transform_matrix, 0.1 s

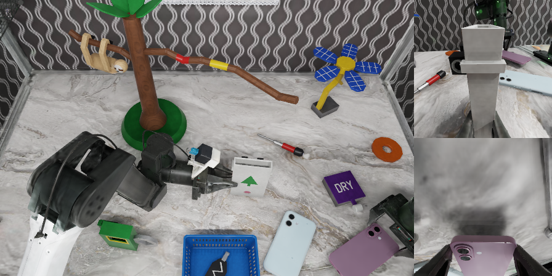R 212 -386 36, -9 15 -98, -86 -51 0, 71. L 337 -60 59, -12 -99 -6, -99 12 0, 20. Camera 0 4 714, 57 0 -82, 0 -100 1
right matrix: 0.500 -0.862 -0.089 0.212 -0.848 -0.507 0.152 -0.386 -0.176 -0.001 -0.984 0.036; gripper: 0.071
left matrix: -0.010 -0.993 -0.121 0.337 -0.055 0.122 -0.991 -0.060 0.998 -0.003 -0.056 0.059; gripper: 0.020

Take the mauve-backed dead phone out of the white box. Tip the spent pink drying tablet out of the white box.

right matrix: 0.500 -0.862 -0.085 0.212 -0.847 -0.507 0.159 -0.386 -0.180 -0.008 -0.984 0.029; gripper: 0.031
left matrix: -0.016 -0.993 -0.120 0.336 -0.053 0.121 -0.991 -0.060 0.998 -0.009 -0.055 0.073; gripper: 0.000
